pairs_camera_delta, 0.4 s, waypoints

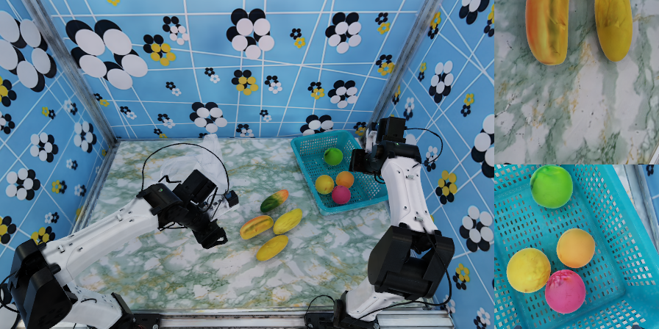R 363 2 830, 12 9 99, 98 14 -13, 61. L -83 191 758, 43 49 76, 50 57 -65, 69. Camera 879, -1 -63 -77

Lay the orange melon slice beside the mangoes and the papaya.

done
